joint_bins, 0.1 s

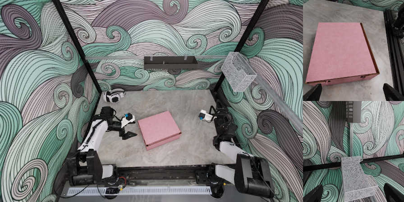R joints -10 69 18 64 -9 -89, 358 -341 275, 97 -2 23, -23 2 97, 88. L joints 4 76 56 -62 59 73, 240 173 193, 12 -85 -51, -97 -20 10, 88. Camera -128 62 890, 65 0 -76, -1 -100 -1

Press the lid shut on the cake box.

done
